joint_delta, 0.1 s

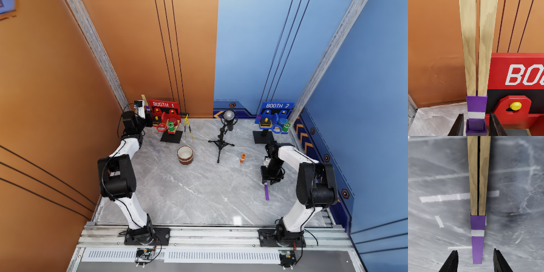R joints 2 102 65 -66 -3 8, 253 -289 39, -21 4 -98, -11 -99 -2, 38. L joints 11 107 76 20 18 3, 566 363 246, 98 -13 -17, -13 -99 0, 27. Camera -122 41 892, 63 1 -78, 1 -100 -1

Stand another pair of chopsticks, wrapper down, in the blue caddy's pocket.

R505495497498510511500 L500500500500500500499
